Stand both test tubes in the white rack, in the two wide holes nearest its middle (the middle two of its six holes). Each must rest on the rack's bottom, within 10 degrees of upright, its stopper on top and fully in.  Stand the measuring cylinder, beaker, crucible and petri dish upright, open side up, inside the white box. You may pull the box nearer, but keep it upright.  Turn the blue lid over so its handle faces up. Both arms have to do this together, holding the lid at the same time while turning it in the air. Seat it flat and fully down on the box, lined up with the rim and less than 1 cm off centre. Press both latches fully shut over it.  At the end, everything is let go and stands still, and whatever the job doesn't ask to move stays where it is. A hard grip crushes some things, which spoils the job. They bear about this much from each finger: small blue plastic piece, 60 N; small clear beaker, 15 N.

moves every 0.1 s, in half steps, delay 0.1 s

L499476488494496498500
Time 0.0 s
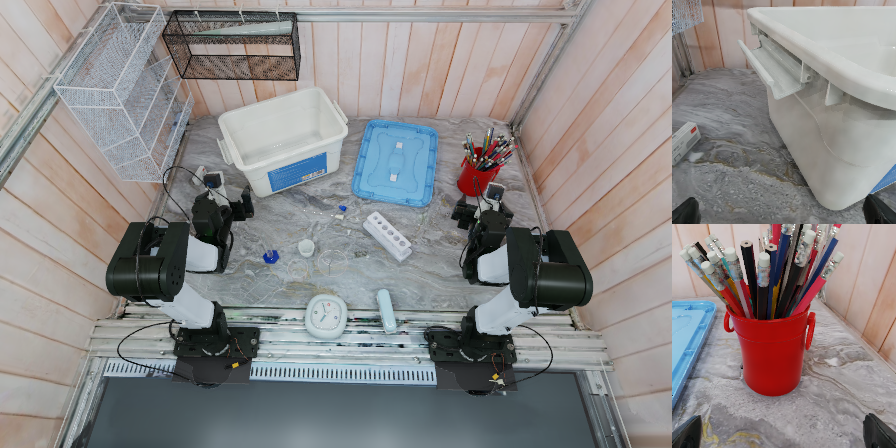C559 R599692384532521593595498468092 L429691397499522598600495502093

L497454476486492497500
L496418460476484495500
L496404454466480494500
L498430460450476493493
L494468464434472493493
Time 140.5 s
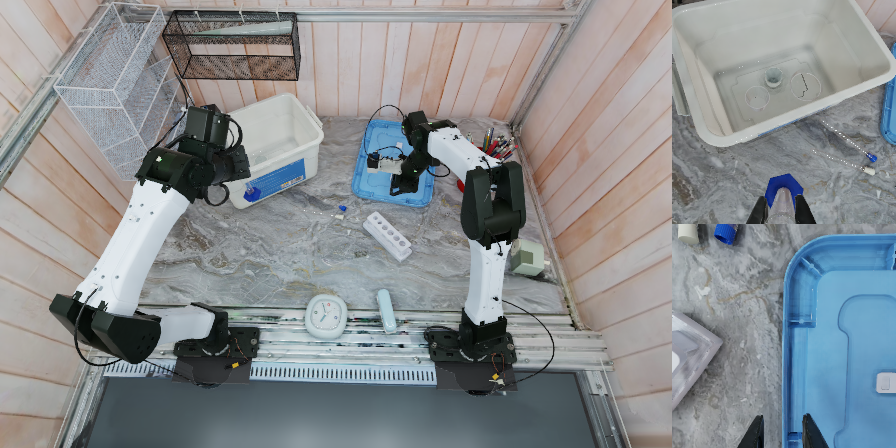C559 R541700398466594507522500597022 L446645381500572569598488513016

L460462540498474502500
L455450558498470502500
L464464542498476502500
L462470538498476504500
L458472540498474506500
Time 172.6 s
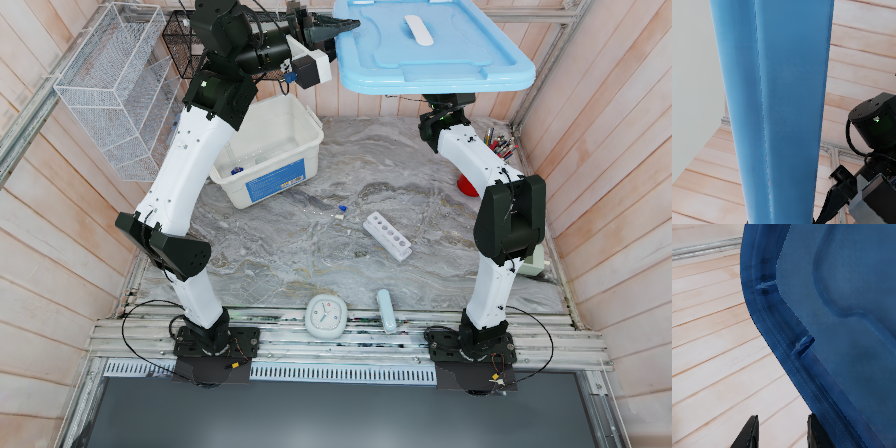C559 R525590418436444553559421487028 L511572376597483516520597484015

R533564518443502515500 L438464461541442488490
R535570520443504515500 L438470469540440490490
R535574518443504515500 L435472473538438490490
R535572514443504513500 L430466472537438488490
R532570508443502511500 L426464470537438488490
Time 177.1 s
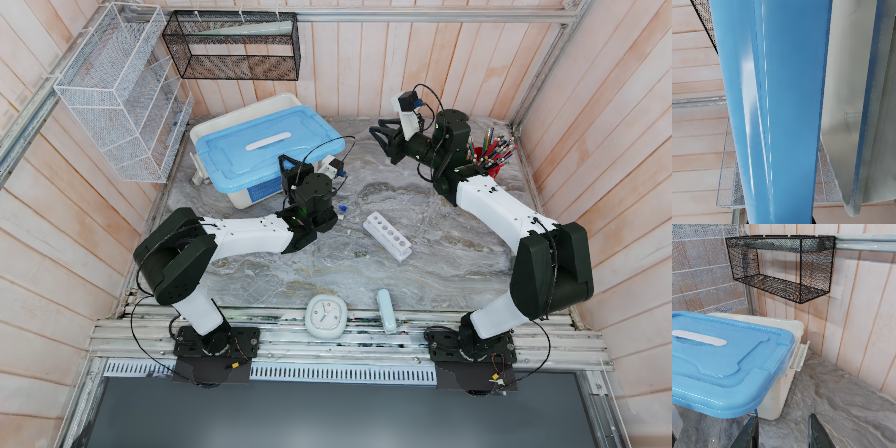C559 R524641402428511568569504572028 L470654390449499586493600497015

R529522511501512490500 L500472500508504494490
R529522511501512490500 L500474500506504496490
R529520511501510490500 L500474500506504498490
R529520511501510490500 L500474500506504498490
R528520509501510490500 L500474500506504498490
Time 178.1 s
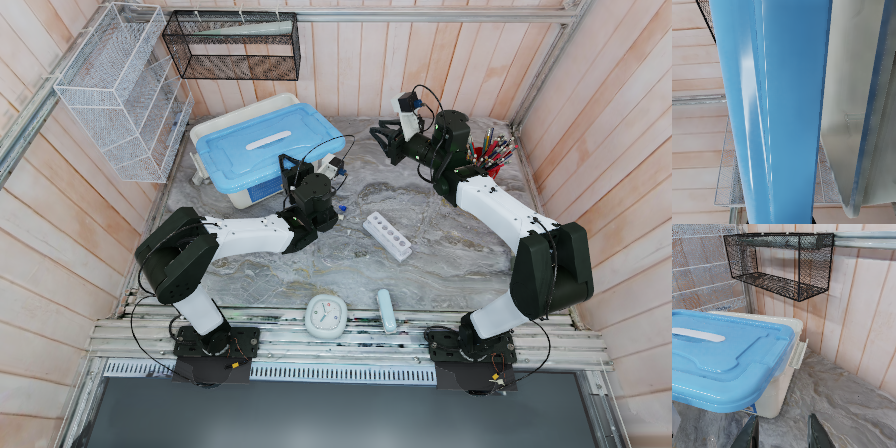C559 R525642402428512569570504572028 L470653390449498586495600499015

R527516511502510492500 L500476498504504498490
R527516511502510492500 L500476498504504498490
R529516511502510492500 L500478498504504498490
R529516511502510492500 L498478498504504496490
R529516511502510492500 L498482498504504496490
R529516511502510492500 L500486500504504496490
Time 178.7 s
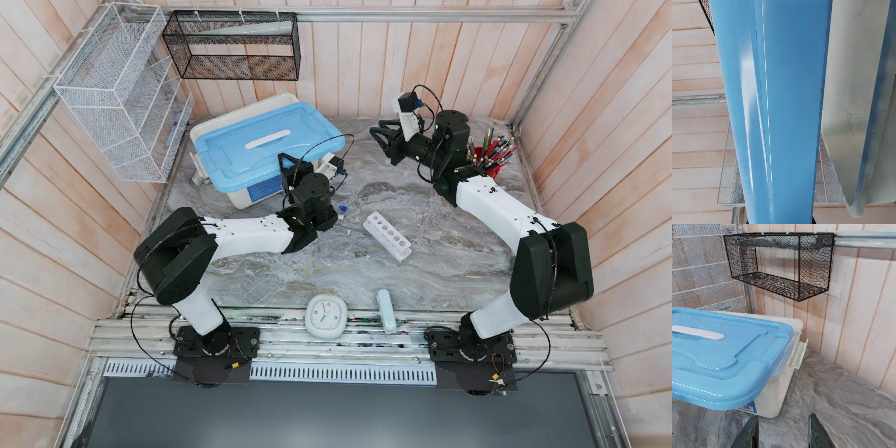C559 R525642402428512569570504572028 L470652390449498586494600499015

R527516511502510492500 L502490500
R522516509502510492500 L502492500
R514510503502506494500 L502492500
R510506501502504494500 L502492500
R510506501 L502492500
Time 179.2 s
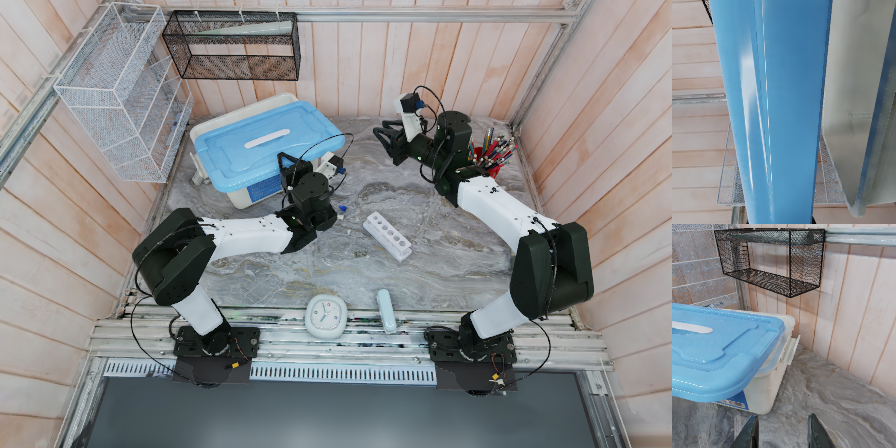C559 R527643403431513571572502570028 L470651390449498586495600499015

R510506501 L502492500
R510506501 L500492500
R510504501 L500492500
R510504501 L500496500
R508504500
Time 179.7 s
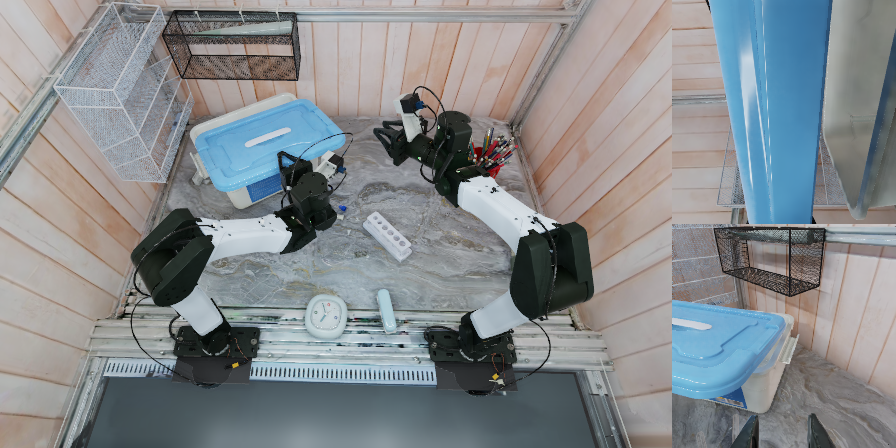C559 R527644403431514571572501570028 L470651390450498586496600500015

R506502500
R506502500
R506502500
R506502500
R506502500
R506502500
R504498498
R502496498
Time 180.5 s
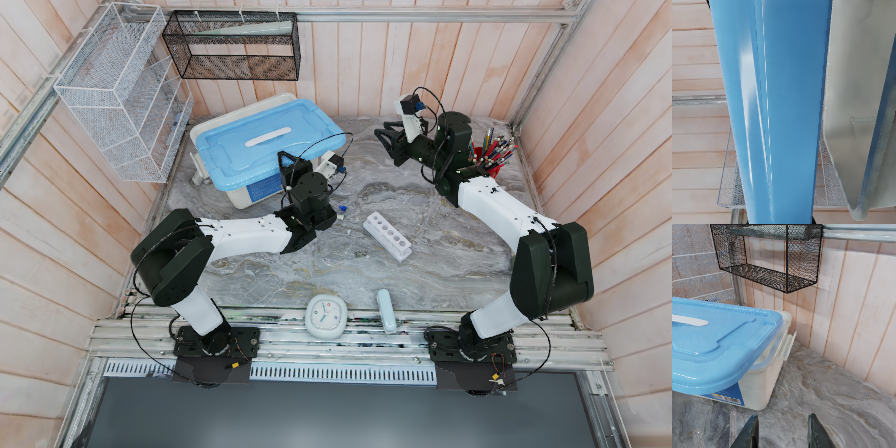C559 R528645403432515572572501569028 L470650390450498587496600500015

R502494498
R500494498
R500494498 L494504508502500502490
R500494498 L489510519
R500494498 L482518533504500502490
R500494498 L478530545506498504490
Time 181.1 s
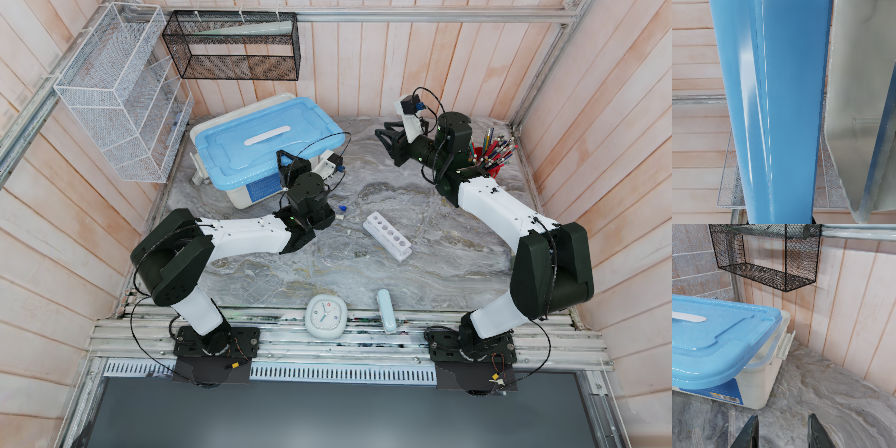C559 R528645403432515572573501569028 L468650391450496586497600503015

R500494498 L479540551506500506490
R500494498 L483544553504502508490
R500496498 L485530553506504506490
L487518553508506502490
L487516555508506502490
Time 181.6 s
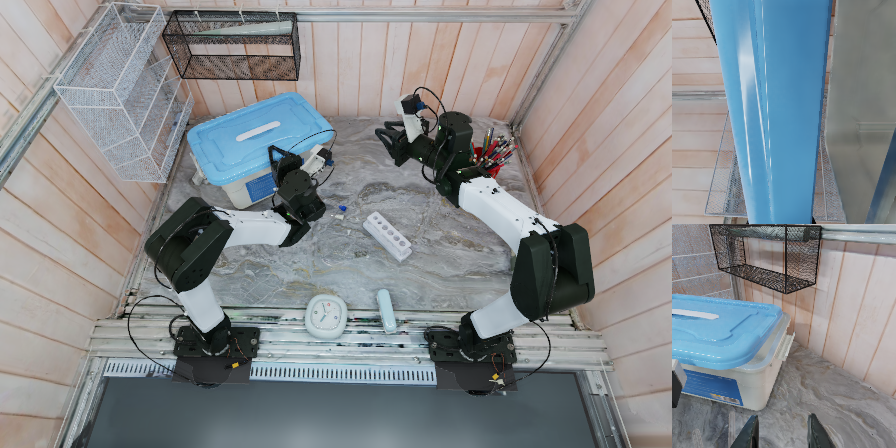C559 R528644403432514572573500569028 L462655400448492585495600506015

L489514557506506502490
L489512559506506500490
L491508561508506500490
L491504559510506497490
L493506554510506497490
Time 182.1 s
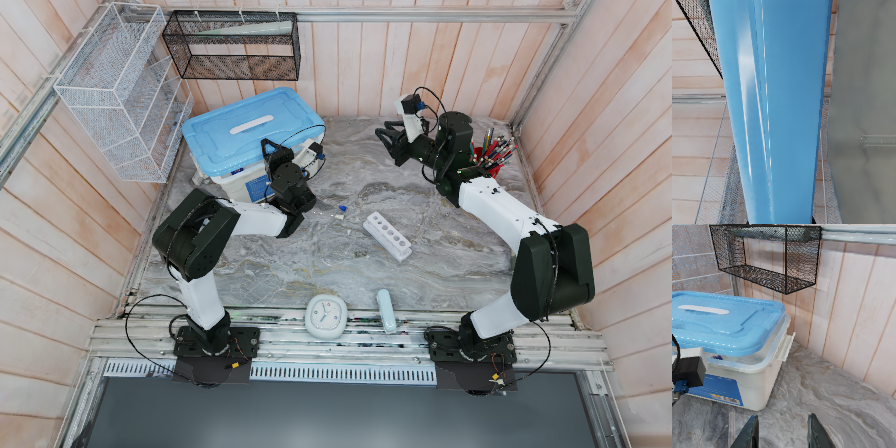C559 R528644403432514572573500569028 L456658409448490585492599507015

L498506544508506498490
L502508536504506494490
L506510530502504492490
L505514526498504492490
L503518522496502492490
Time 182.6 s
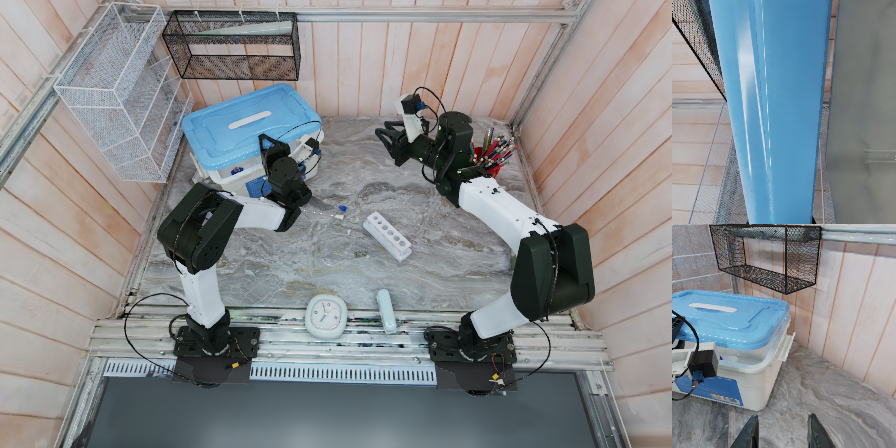C559 R528644403432514572573500569028 L455659413449490585493599507015

L501520518494502492490
L501514516498500492490
L501506514500500492490
L501504512502500492490
L501508510
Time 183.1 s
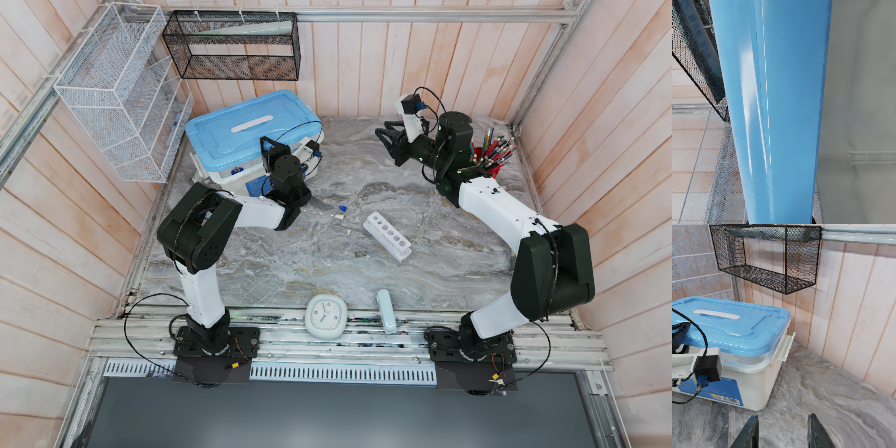C559 R528644403432514572573500569028 L455663414449494586494600503015

L501506510
L503506510
L503506510
L501506510
L501506510
L503506510
L503506510
L503504510
L501506510
L501506510
L503506510
L503504510
L501504510
L501506510
L504508502500498500490
L506512496502496500490
L508514492
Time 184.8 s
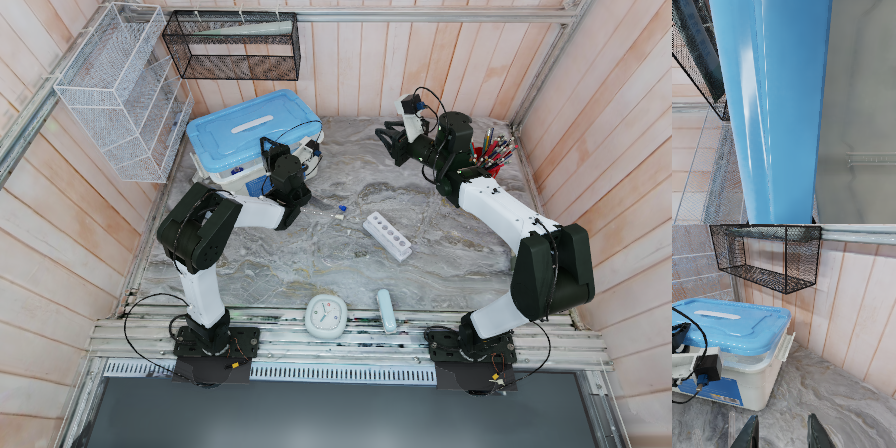C559 R528644403432514572573500569028 L455663414449495586495600504015

L503516490
L506520492502496500514
L504520496500498502509
L502520500500498502507
L502526500
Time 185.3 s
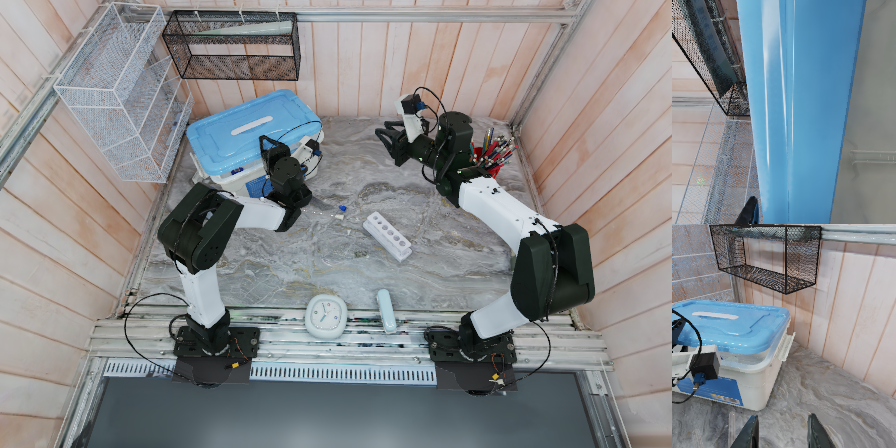C559 R528644403432514572573500569028 L455661413448492585496600507025

L504528502
L504530502494498502500
L504532502494498502500
L506526496496498500500
L509522487498498498500
L513520477498498496500
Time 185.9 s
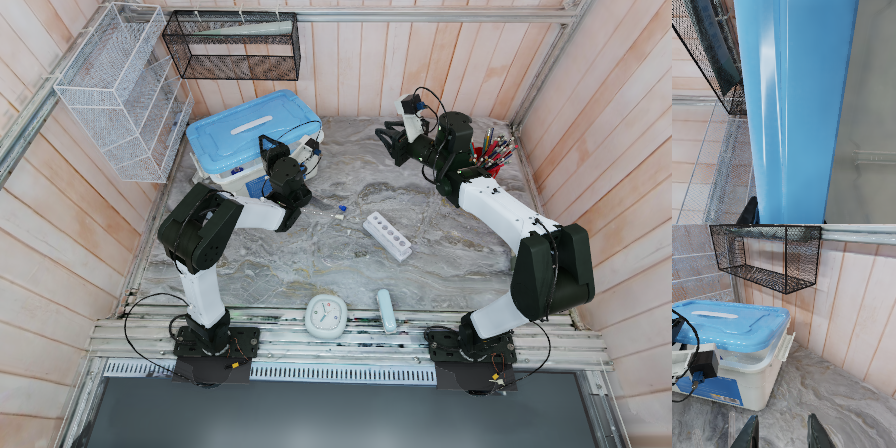C559 R528644403432514572573500569028 L455661413448491585496600508024

L516516469500498494500
L516516465498498492500
L516512463500498492500
L516512461498498492500
L518520461494496496500
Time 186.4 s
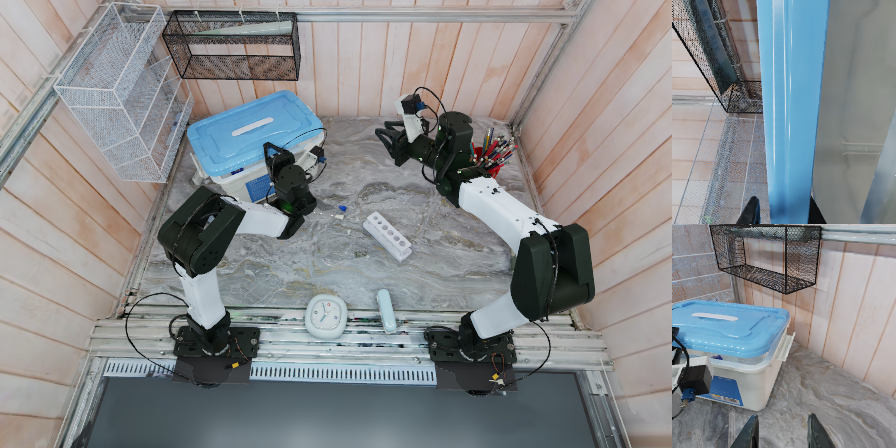C559 R528644403432514572573500569028 L459663407449493586498600507024

L523522451492496496500
L531520438494498494500
L518526427495498486500
L502534422495496478500
L477548435492496468500
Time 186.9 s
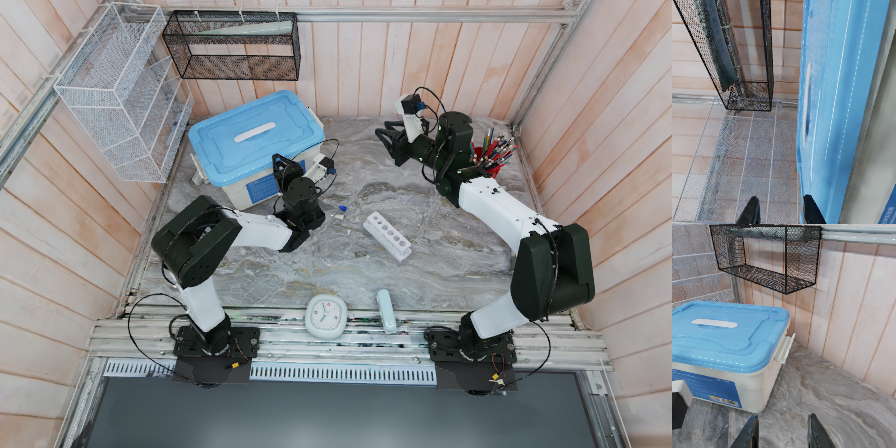C559 R528644403432514572573500569028 L464663397452497588504600506024

L465560450490500460500
L448570463488500459500
L438582467488500457500
L432586472488502457495
L427582474490502454495
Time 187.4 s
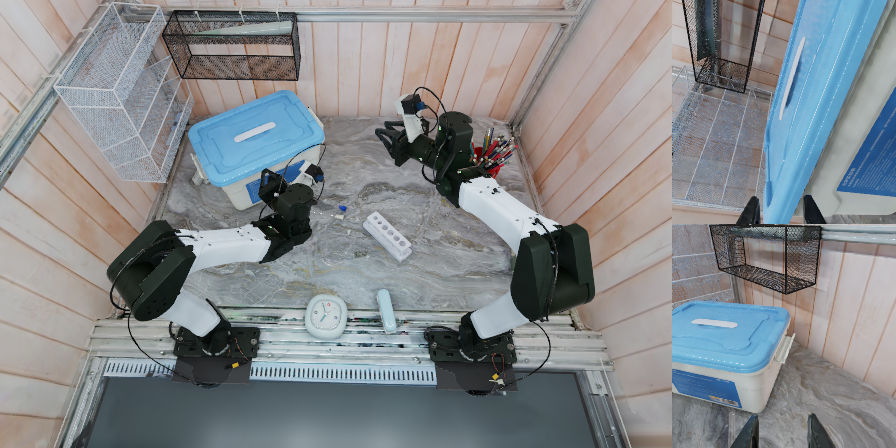C559 R528644403432514572573500569028 L456668388456511589537593507022

R483516513500494502500 L429574480493502452494
R467530524502488504500 L431566484495504450500
R454546544504484504500 L439560491496504456494
R449550557506482506500 L448556495496506460500
R449534557510482507500 L458550496496508464500
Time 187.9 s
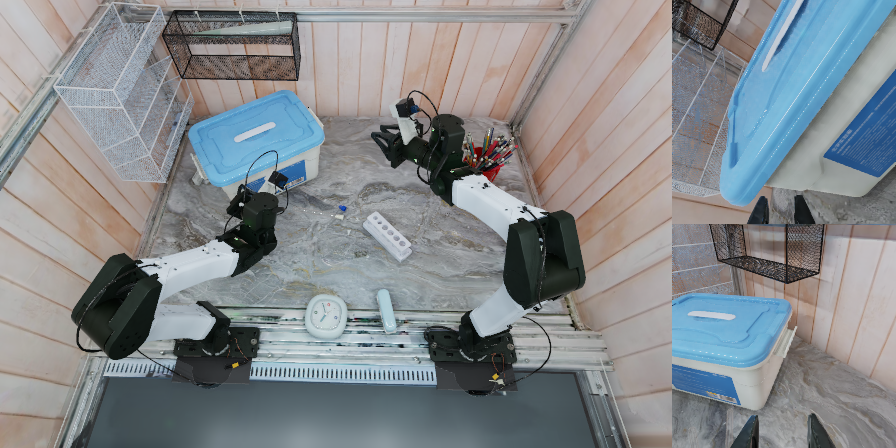C559 R526653407430517570571502570028 L442675385462521590561579508014

R447512555517480511500 L460548498496508466500
R447500555521478513500 L460540502500508466500
R445506555519478513500 L460538504502508466500
R456500536515482509500 L476532503501506474500
R458506536513482509489 L478528507501508474495
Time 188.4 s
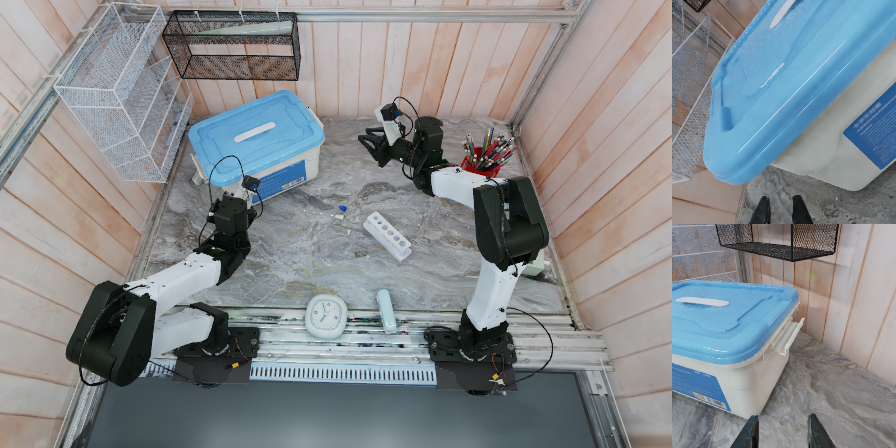C559 R518666420423514563564503577028 L430681384469527591578563508013

R454506540513482509489 L474526509502508470495
R447520553513480509494 L456530508502506466500
R458520534508484508500 L474526505501506474500
R456524532506482508492 L483522511505508472500
R452518539508480508492 L479520515506510470500
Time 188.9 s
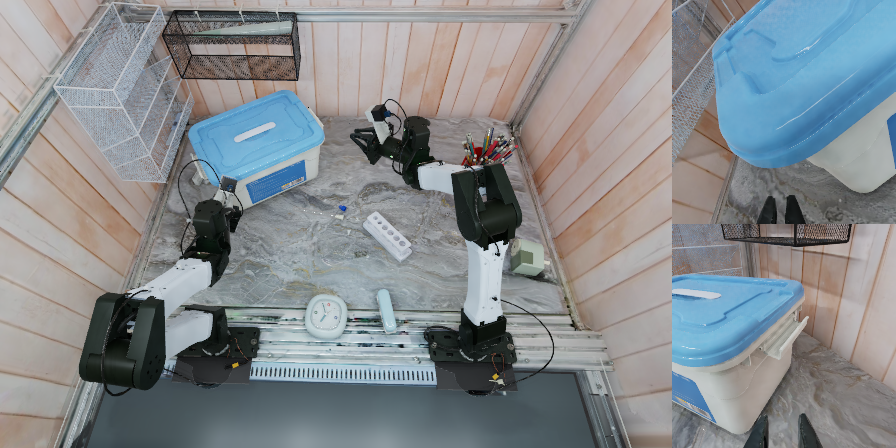C559 R513673427419511558558503581015 L424683385475529592586550508006

R445522553511478509500 L463526518506508466500
R443544549504478506500 L463528522506510464494
R442558541496478504500 L471524528510514461494
R440558539494478504500 L476518531512516461500
R453540524492482502500 L487512525511512471500
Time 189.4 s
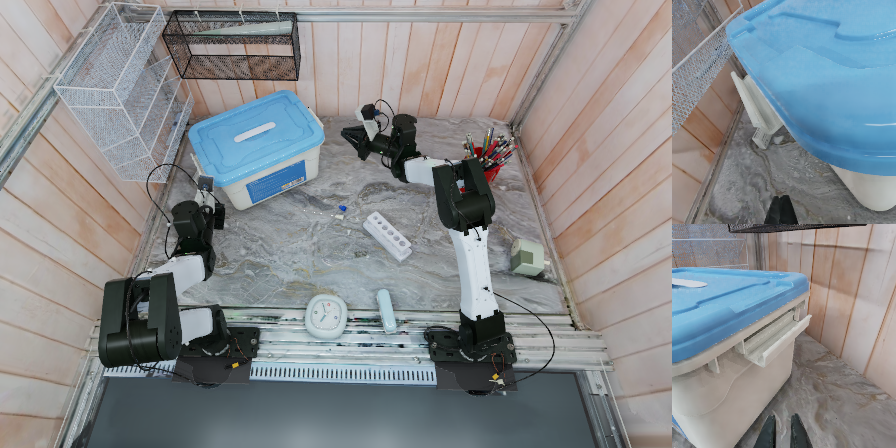C559 R505681438414507550550501587009 L414686389482529594595532508000

R449538525494484502491 L486502537514514469500
R445536525494484502491 L479492549520514467500
R445534527496484504500 L469494552518510469500
R447540517492486502500 L481480555521512473500
R454538508490488501500 L493472552521512479500
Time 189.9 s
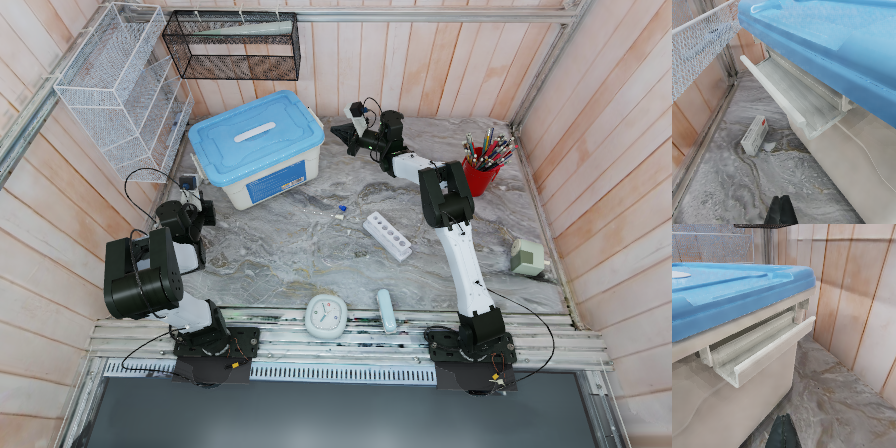C559 R498686446410504543543501590000 L409690395492526596599512505000

R458526506492490500500 L493476548519510483500
R464518504494492500500 L492488538513506487500
R468518502494494500500 L492496530507504490500
R470520502492496500500 L489498527505502490500
R476522499492496500500 L489502521504500492500
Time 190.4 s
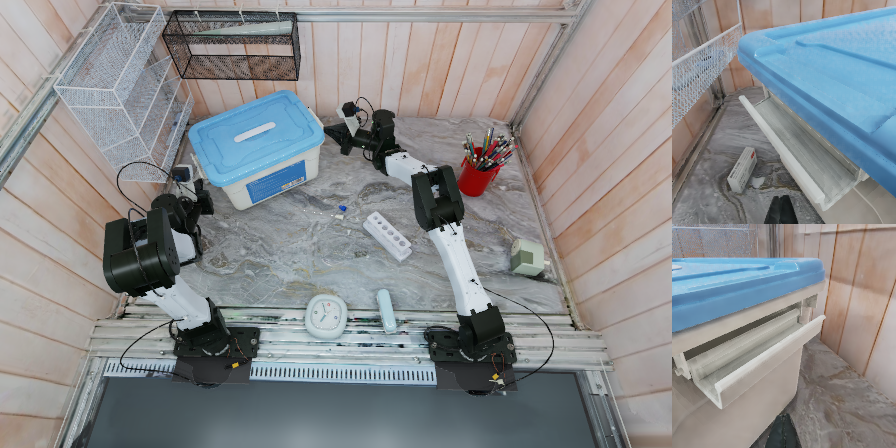C559 R492688448409504540540501592000 L409686402501516599600503499000

R484520499494498500500 L491514513500498494500
R490518501498500500500 L492522504496496496500
R494516502 L492526500494496496500
R496514502502500502500 L492532498492496496500
R496514502 L492532498492496496500
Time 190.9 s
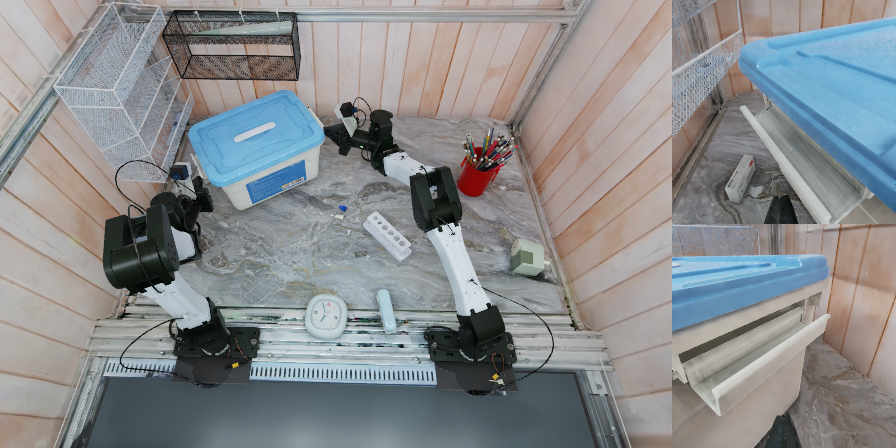C559 R491689448408504540540502592000 L408685403501515599600502499000

R496516502 L494532498492496496500
R496518502 L494532498492496496500
R496518500 L492532498492496496500
R494518500 L492532498492496496500
R496516500 L494532498492496496500
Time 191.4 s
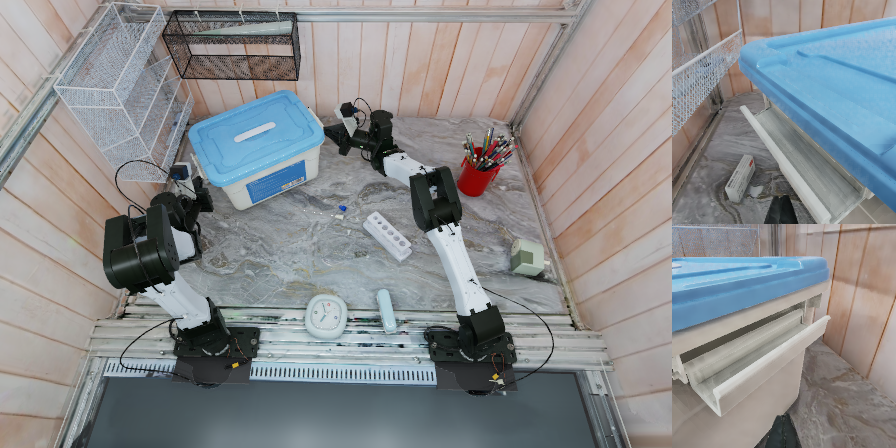C559 R491689448408504540540501592000 L408685403501515599600502499000

R496518500 L494532498492496496500
R496518500 L494532498492496496500
R496518500 L492532498492496496500
R496518500 L492532498492496496500
R496518500 L494526498492496498500
R496516500 L494520498494496498500
R496512500 L494518498494496498500
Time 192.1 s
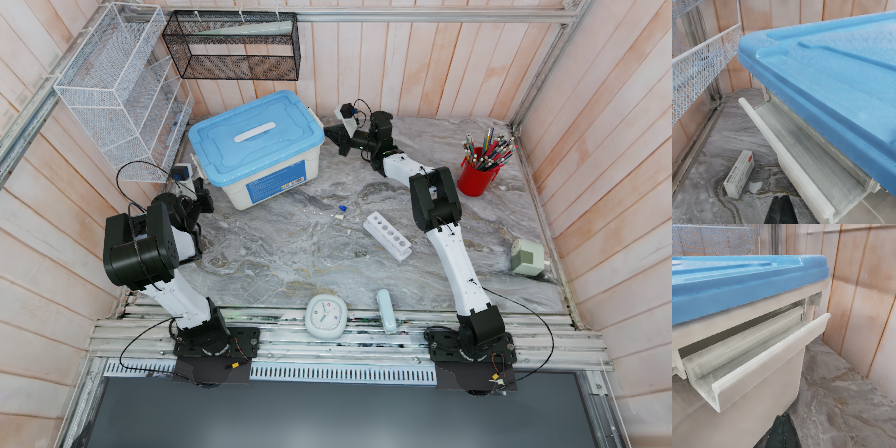C559 R491690448408503540540501592000 L408687403501516599600501499000

R496500500 L494518498494496498500
R496492500 L494518498494496498500
R496488500 L494518498494496498500
R496488500 L494518498494496498500
R496488500 L494518498494496498500
R496488500 L496518498494496498500
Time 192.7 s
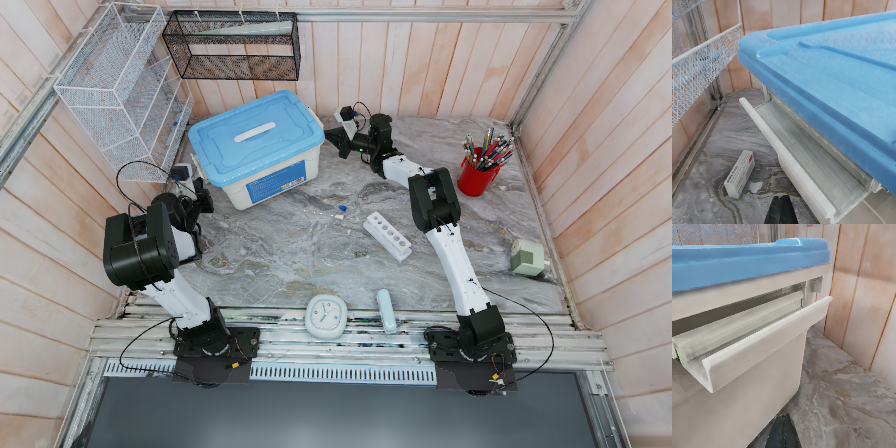C559 R491692448408504540540502592000 L408687403501516599600501499000

R496488500 L498518498494498498500
R496490500 L498516498
R498492500 L500514498
R498494500 L500514498
R498494500 L500514498
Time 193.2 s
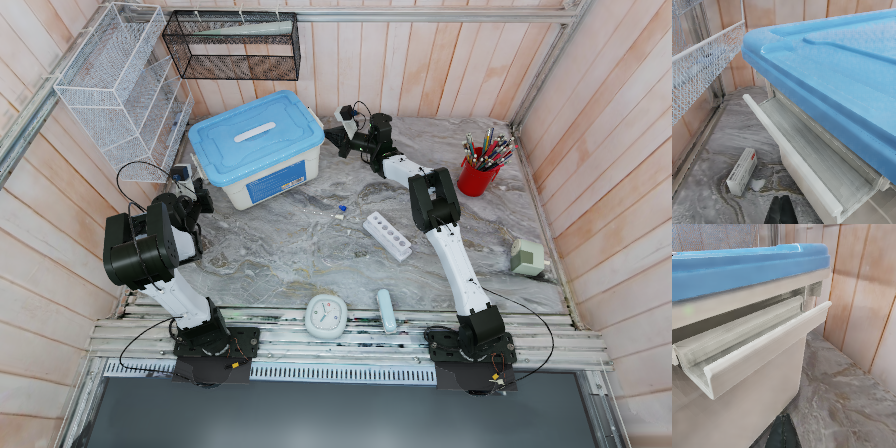C559 R491691448408504540540501592000 L408688403500517599600501500000

R498494500 L500514498
R498494500 L500514498
R498496500 L500512498
R498496500 L500512498
L500510498
L500508498
L500508498
L500508498
L500508498
L500508498
L500508498
L500506500
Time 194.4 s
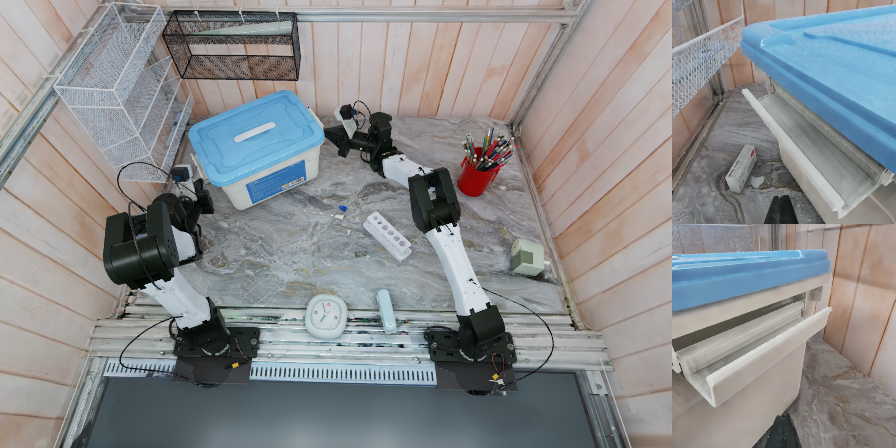C559 R491690448408503540540501592000 L408689403500518598600501500000

L500504500
hold
hold
hold
L503500486498502498500
L508500470494502498500
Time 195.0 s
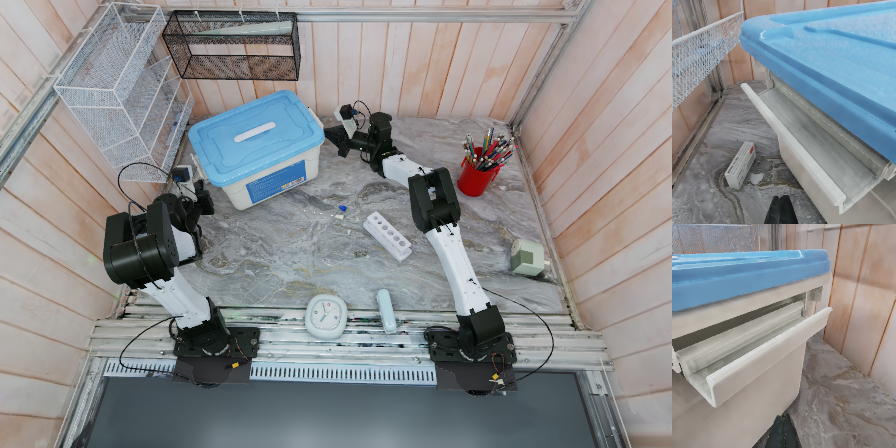C559 R491690448408503540540501592000 L408690403500519598600500500000

L513490449
L517468439502504500500
L519452443504506502500
L519448451502506502500
L519432477502504502500
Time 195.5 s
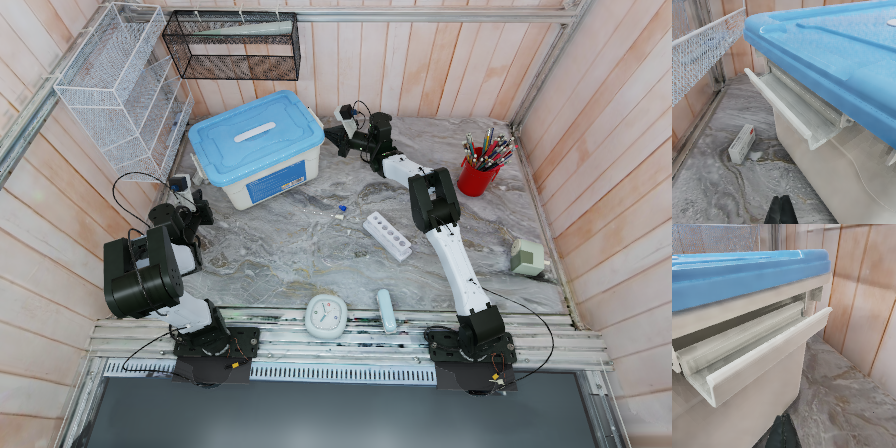C559 R491691448408503540540501592000 L409686393499521598600499501000

L516424495500500502500
L517438509
L517444515
L519466515498498498500
L517480513
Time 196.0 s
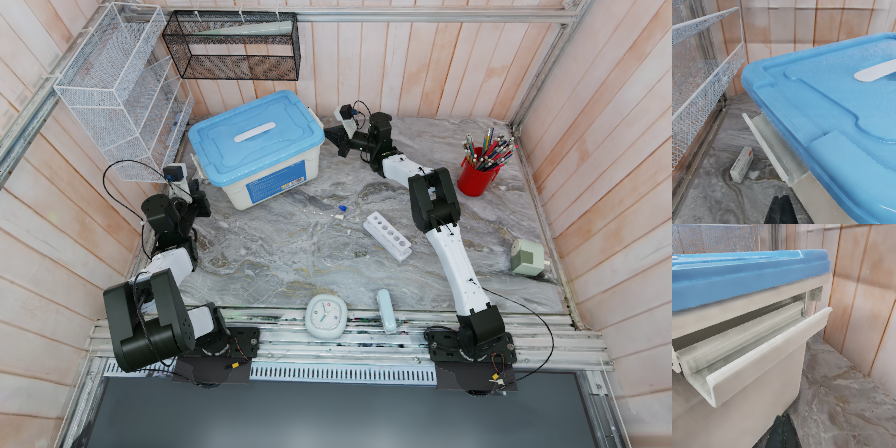C559 R491691448408503540540501592000 L412674391500519598600501500000

L517478517
L515470519508498500500
L515462523512498501500
L513458523514498501500
L513452523516498503500
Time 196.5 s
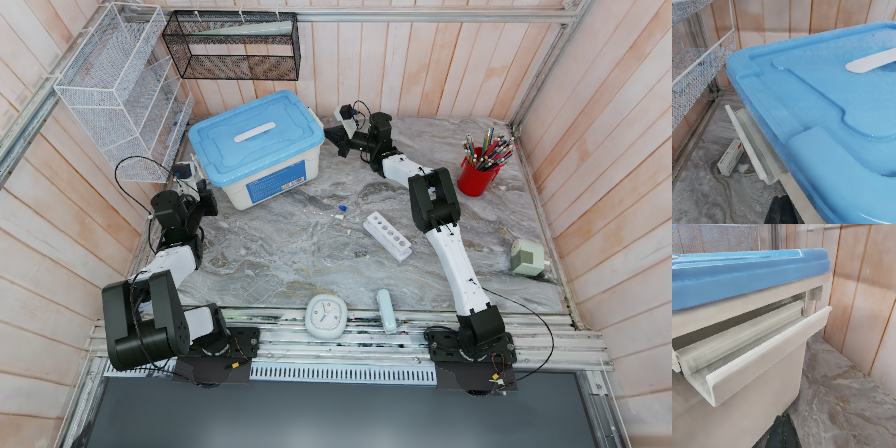C559 R491691448408503540540501592000 L416677393500524597600499500000

L511448521516498503500
L509450520516498503500
L509452518516500501500
L507452516516500501500
L507452516516502501500
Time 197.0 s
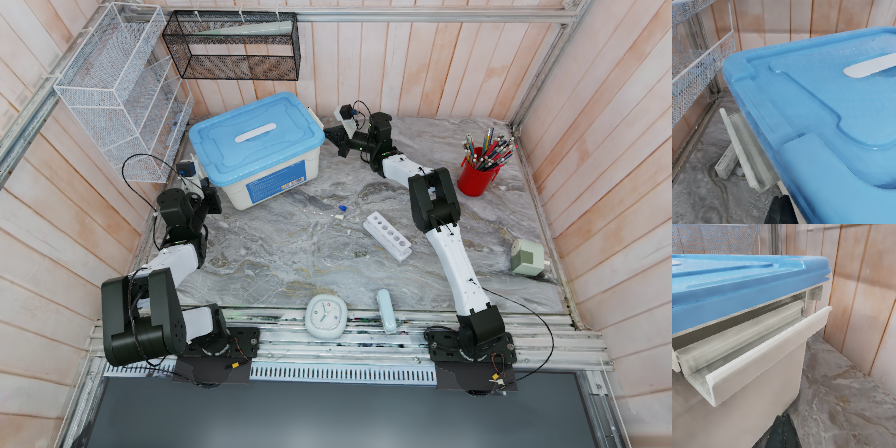C559 R491691448408503540540501592000 L417677394498523597600500502000

L507452514516502501500
L509454514514504501500
L500460502512506501500
L492470492508508502500
L477472483510508503500
L465474476514508505500
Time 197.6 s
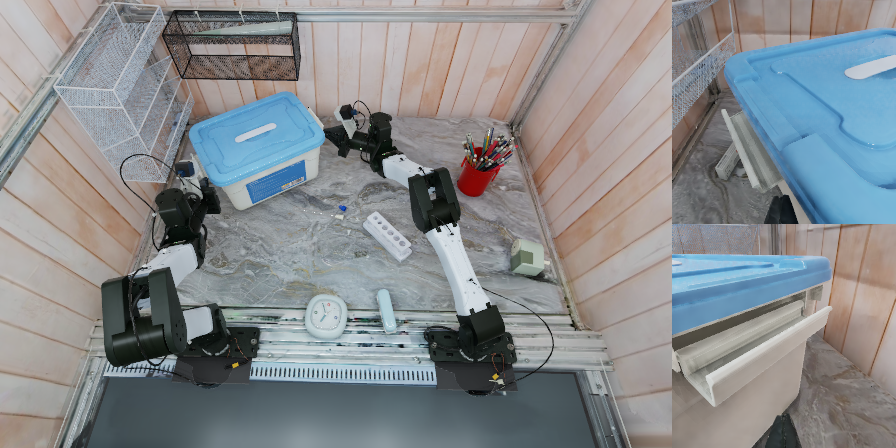C559 R491691448408503540540501592000 L415676393498522597600499502000

L475508479510510505500
L491538486506510504500
L502546502506512506500
L501540512510510507500
L490500537519506511500
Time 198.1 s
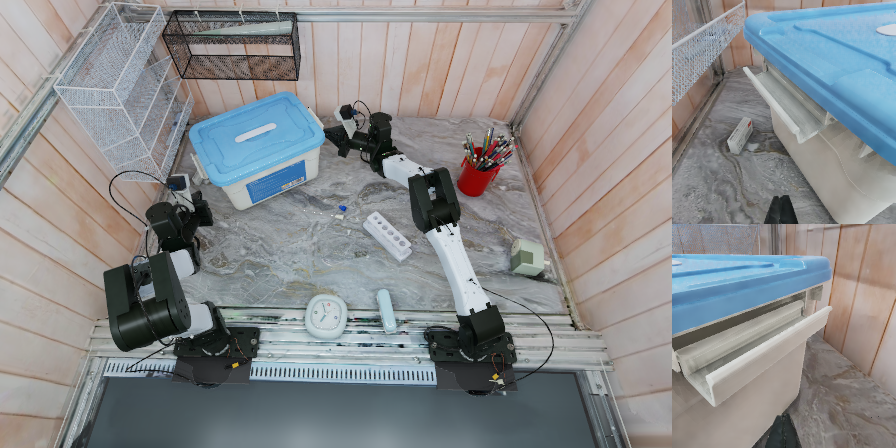C559 R491691448408503540540501592000 L410687390499527596600497501000

L487472553525504513500
L487450557527502513500
L487442559527502513500
L489448551525500511500
L490462545519500509500
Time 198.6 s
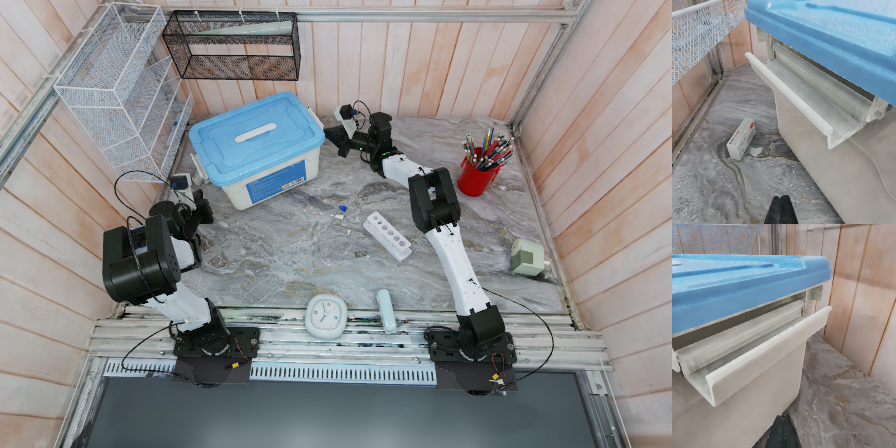C559 R491691448408503540540501592000 L408691397500524597600498501000

L496468534514500507500
L498466532514502507500
L498466530514502507500
L501474522512502505500
L505478514510502503500
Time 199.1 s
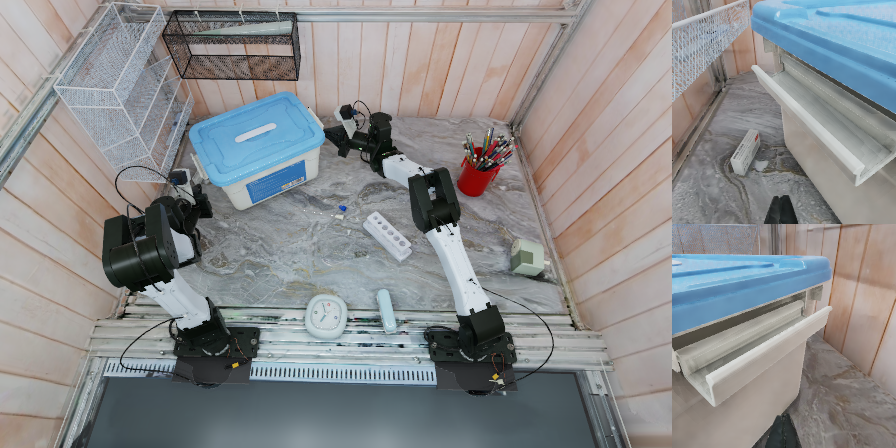C559 R491691448408503540540501592000 L406692401499522598600499502000

L508480506508504504500
L508482506508504504500
L508482506508504504500
L506482506508502504500
L506484506506502502500
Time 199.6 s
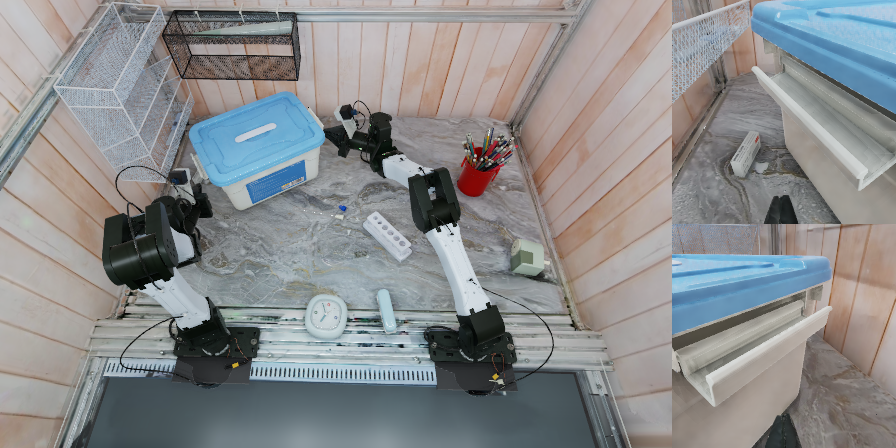C559 R491691448408503540540501592000 L406691401499521598600499502000

L506484506506502502500
L506484506506504502500
L506484506506504502500
L506486506506502502500
L506486506506502502500
L506484506506502502500
L506484506506502502500
L506484506506504502500
L506484506506504502500
L506484506506502502500
R494476494504502502500 L513484509
R487450489506502502500 L519484513504500502500
R479446479506504502500 L531476518
R472440469506504504500 L533470522504500500500
R483420475506504504500 L521450519
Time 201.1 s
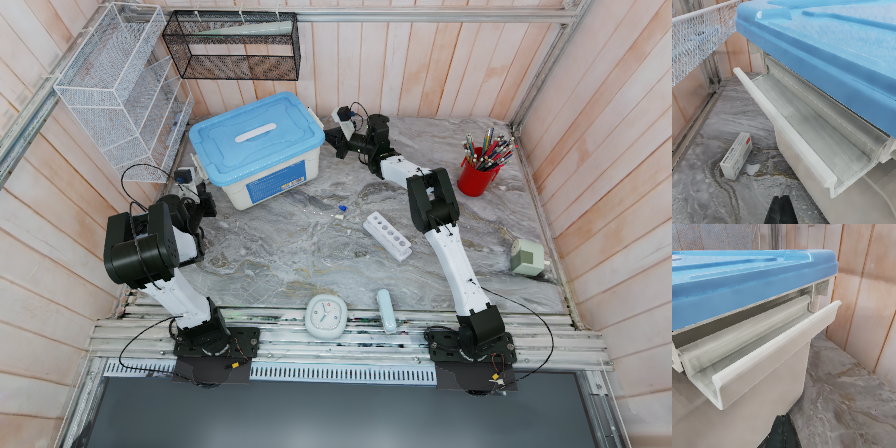C559 R488693446409506540540503591000 L411692402500523597600499500000

R493396484506504504500 L505428516508500500500
R508386498510502503500 L497414510510500501500
R516390501508502504500 L496422506508502502500
R516400501508500504500 L498428506508504500500
R514398499508500504500 L500430506508504500500
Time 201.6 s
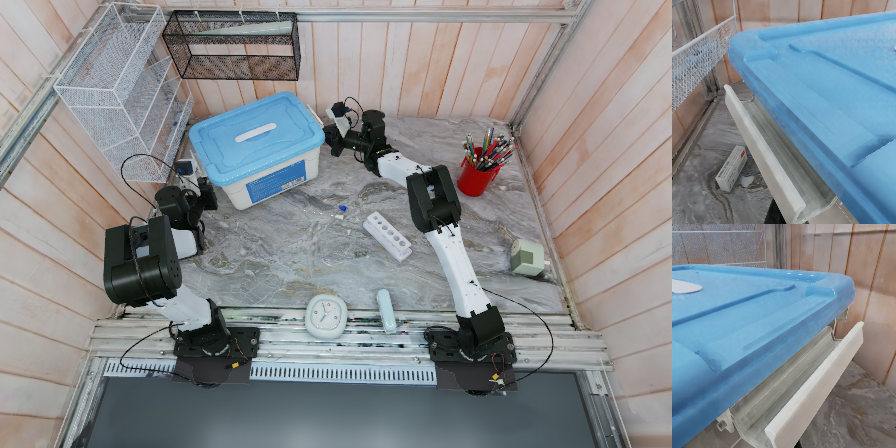C559 R486686444409506541541504591000 L411684403500522597600499500000

R514390497510500503500 L498432504508504500500
R516380497514500505500 L500434504508504502500
R514378497516500507500 L500440504508504502500
R512380497518498507500 L502444506508504502500
R506392492516498507500 L505450510510502501500
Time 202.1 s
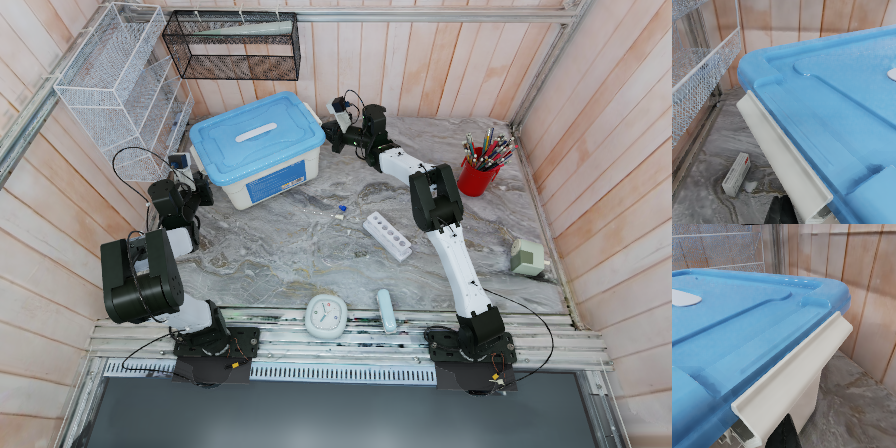C559 R487682445409508541542506591000 L411679402500524597600499500000

R497398486514500505500 L509452512510500503500
R491402480514500505500 L515450515510500503500
R489402477514500505500 L519446517510500503500
R480402471516498507500 L525444517512500501500
R474408467516496507500 L527444517512502501500
